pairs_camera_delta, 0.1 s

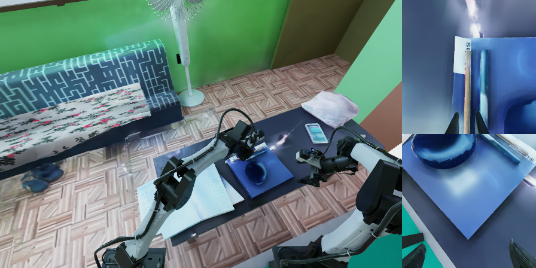R 421 158 787, -59 33 74, 32 -74 59, 89. L 223 79 870, 59 22 78, 44 71 -54, 15. Camera 802, -3 -62 -79

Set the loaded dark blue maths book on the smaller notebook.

R: position x=+0 y=+0 z=+0 grip=+1 | L: position x=+4 y=-23 z=-23 rotation rx=+2.3 ry=+1.9 rz=-1.5 grip=+1
